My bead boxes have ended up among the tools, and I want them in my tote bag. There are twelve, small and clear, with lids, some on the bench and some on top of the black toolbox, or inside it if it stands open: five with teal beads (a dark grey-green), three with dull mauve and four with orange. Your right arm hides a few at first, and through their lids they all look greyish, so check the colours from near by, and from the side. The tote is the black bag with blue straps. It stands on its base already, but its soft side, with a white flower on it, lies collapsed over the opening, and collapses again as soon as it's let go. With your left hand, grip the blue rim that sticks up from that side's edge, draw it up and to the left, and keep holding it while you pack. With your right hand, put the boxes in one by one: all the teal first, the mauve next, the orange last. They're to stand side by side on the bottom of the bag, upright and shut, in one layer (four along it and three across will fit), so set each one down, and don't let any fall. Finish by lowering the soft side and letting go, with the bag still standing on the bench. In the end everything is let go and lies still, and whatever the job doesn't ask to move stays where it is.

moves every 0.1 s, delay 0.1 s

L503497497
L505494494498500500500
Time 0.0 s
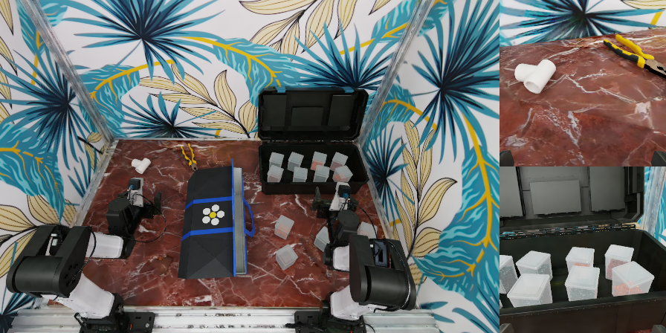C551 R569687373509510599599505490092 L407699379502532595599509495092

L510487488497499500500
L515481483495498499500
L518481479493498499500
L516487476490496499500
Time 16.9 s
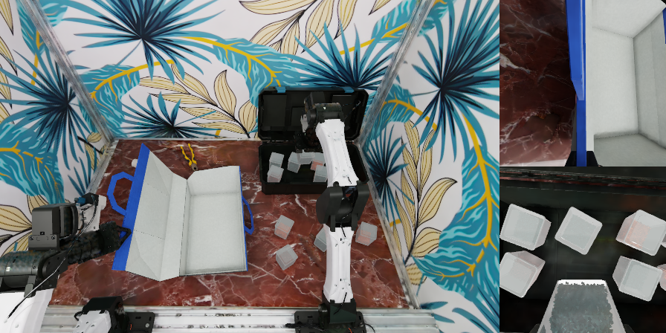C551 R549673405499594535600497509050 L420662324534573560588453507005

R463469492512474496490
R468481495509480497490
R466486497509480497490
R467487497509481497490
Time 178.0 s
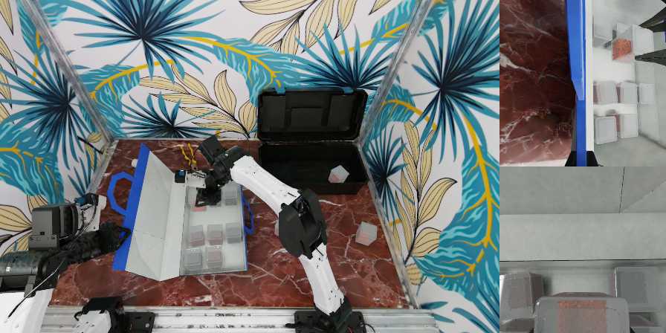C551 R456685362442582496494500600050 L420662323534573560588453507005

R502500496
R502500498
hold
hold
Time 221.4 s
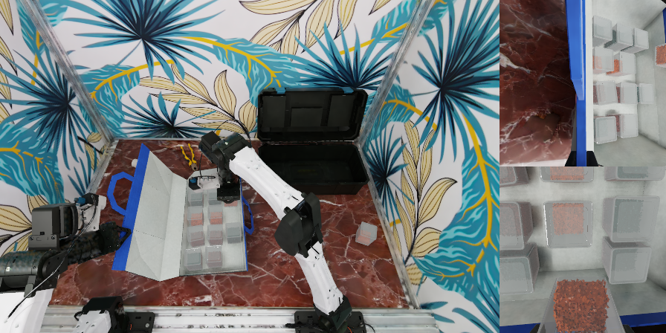C551 R482681363493599511493489599050 L420662323534573560588453507005

hold
hold
hold
hold
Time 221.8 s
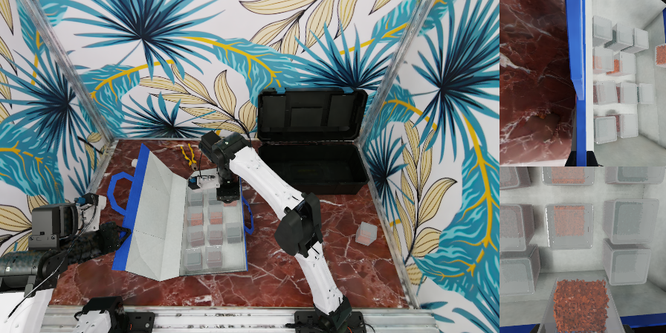C551 R482680363492599510493489599050 L420662323534573560588453507005

hold
R503506499498500498490
R505512497495500496490
R504521500494500495490
R503527505493500494490
R502533508495500495490
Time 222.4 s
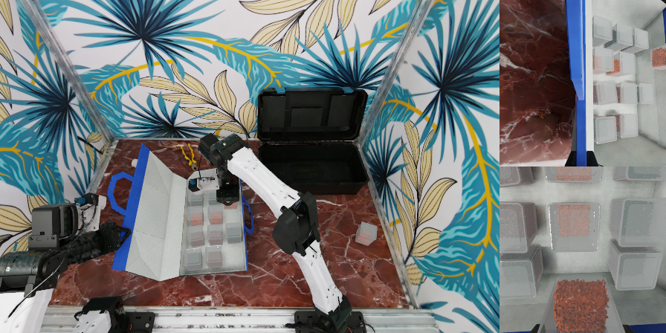C551 R481685363495600506492493599050 L420662323534573560588453507005

R502534509496501496490
R505535504497501497490
R505536503
R506535502499501498490
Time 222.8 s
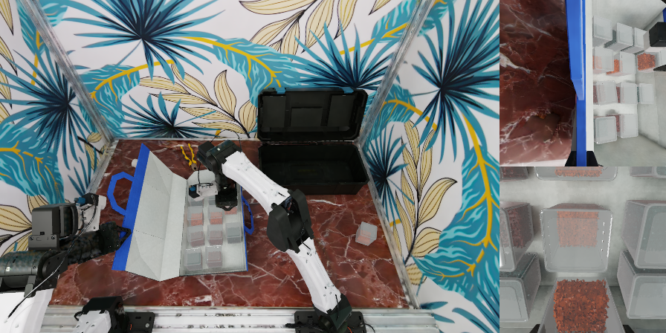C551 R481696363500600500491500600050 L420662323534573560588453507005

R505526504
R502515507503501502490
R504511506502501502490
R504503506503501502490
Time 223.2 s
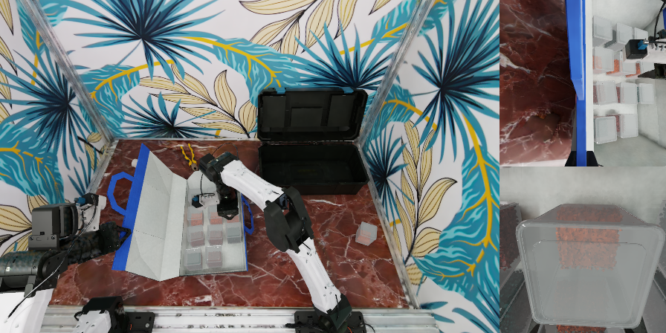C551 R482707362503600497491503600050 L420662323534573560588453507005

R505501504
R506499503
R507497503501501501490
R507497503501501500508
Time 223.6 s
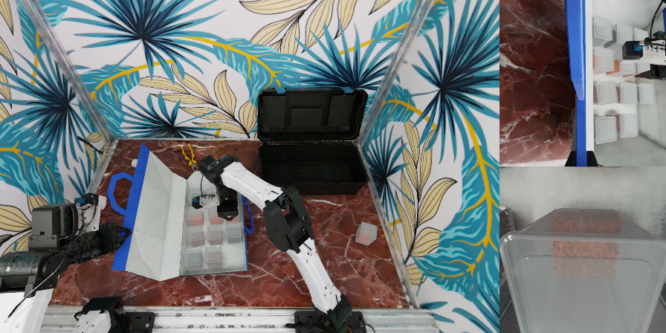C551 R482709362502600498491502600050 L420662323534573560588453507005

R507497503
R506497503
R506497503
R506497503
R506497503501501500514
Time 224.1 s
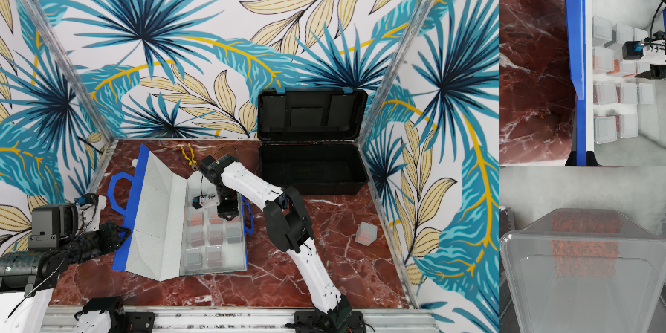C551 R482709362502600498491502600050 L420662323534573560588453507005

R506497503501501500511
R505496503501501500506
R501494501
R499494500
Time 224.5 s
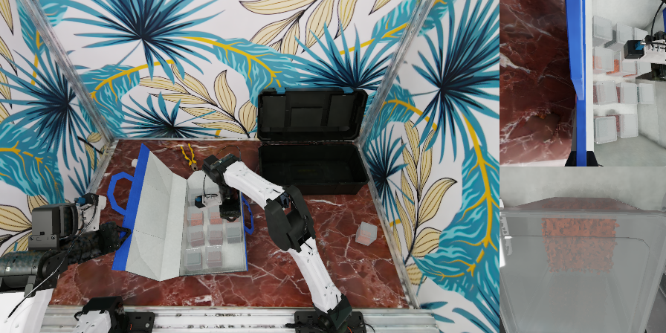C551 R483710363502600497492503600062 L420662323534573560588453507005

R499495500
R500488500
R500480500
R501456500503502502500
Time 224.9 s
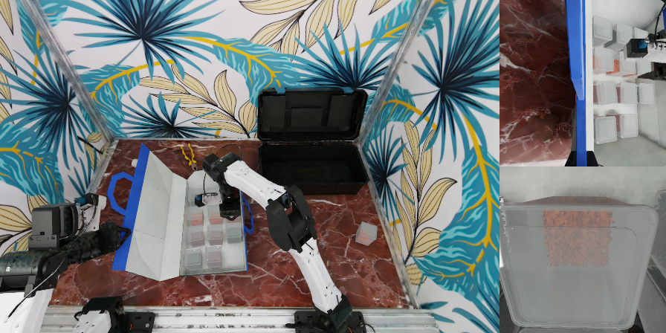C551 R484707363501600499492501600062 L420662323534573560588453507005

R502438500506504505500
R517431495508507506500
R531430492509510507500
R542451490505511504500
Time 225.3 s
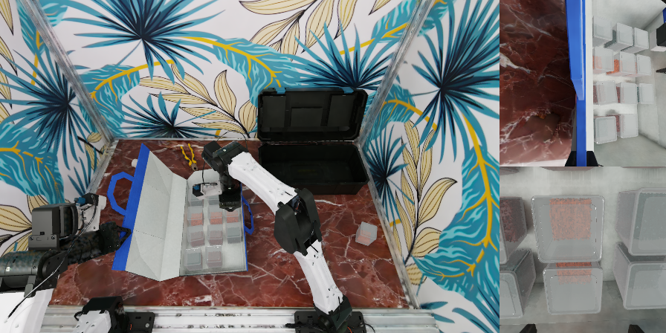C551 R484690363495600507494493600062 L420662323534573560588453507005

R548476492501511501500
R547497494498510499500
R533508496497507498500
R529508498498505499525
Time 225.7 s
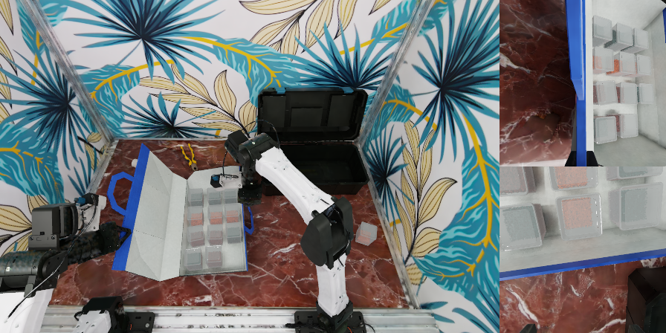C551 R500678360493599510505490599062 L420662323534573560588453507005

R530506499500504500525
R537507497499503499513
R530505499
R529505500500502500500
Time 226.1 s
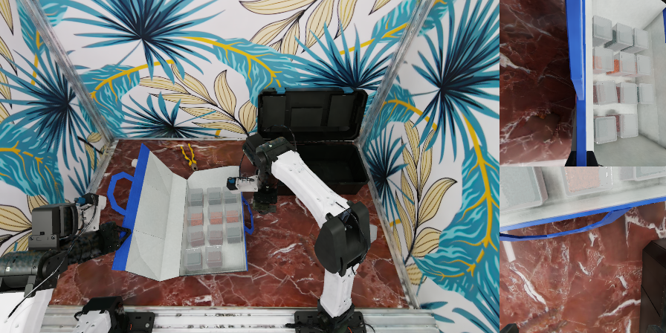C551 R512679357496600509511492599086 L420662323534573560588453507005

R530509499499502499500
R537511496498502499500
R530508499
R530508499499502499500
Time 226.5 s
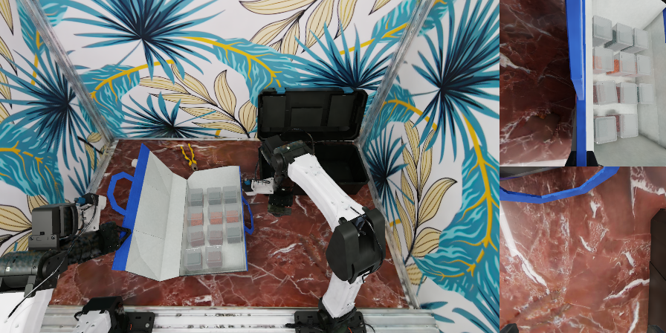C551 R524681356498600507514493599086 L420662323534573560588453507005

R530509498499501499500
R537512496498502499500
R531509497
R531508498498501499500
